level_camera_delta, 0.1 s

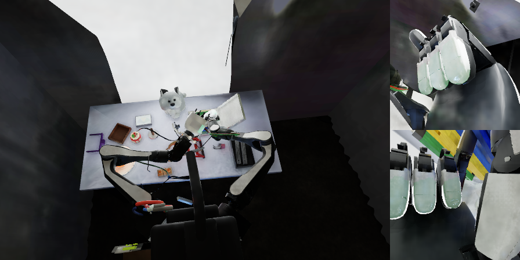R 90 1248 696, -24 97 -8, 13 -5 -99, 20, tips 30 89 68, 35 45 74, 15 70 -3, 30 67 -19, 44 66 -31. L 27 977 576, 34 74 58, 43 -67 61, 46, tips 6 -109 87, 5 -38 90, 16 -80 19, 36 -79 13, 54 -79 7. Camera 1281, -1 88 48, 100 1 0

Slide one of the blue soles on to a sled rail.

R502453489493505506480 L502499499500500500497t500499500i500501500
